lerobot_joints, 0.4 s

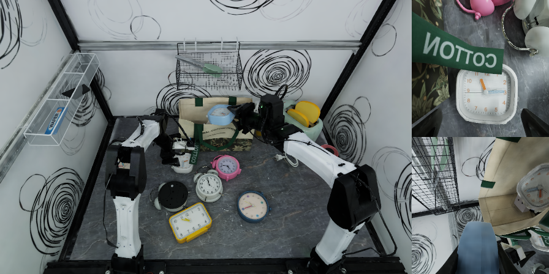R joints 23 103 86 -2 -19 86, 485 -33 294, 69 66 -30, -25 -17 -95, 38. L joints -7 126 104 -61 23 85, 441 184 78, 6 -40 -91, -99 5 -9, 93. Camera -126 74 886, 64 -1 -77, -1 -100 0
{"right_j1.pos": 22.6, "right_j2.pos": 103.3, "right_j3.pos": 86.0, "right_j4.pos": -1.5, "right_j5.pos": -19.1, "right_j6.pos": 86.4, "right_grip.pos": 41, "left_j1.pos": -7.0, "left_j2.pos": 126.4, "left_j3.pos": 103.8, "left_j4.pos": -61.0, "left_j5.pos": 22.7, "left_j6.pos": 85.1, "left_grip.pos": 100}

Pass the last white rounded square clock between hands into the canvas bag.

{"right_j1.pos": 22.7, "right_j2.pos": 103.3, "right_j3.pos": 86.1, "right_j4.pos": -1.5, "right_j5.pos": -18.4, "right_j6.pos": 86.6, "right_grip.pos": 27, "left_j1.pos": -7.0, "left_j2.pos": 127.1, "left_j3.pos": 105.2, "left_j4.pos": -61.8, "left_j5.pos": 24.5, "left_j6.pos": 86.2, "left_grip.pos": 100}
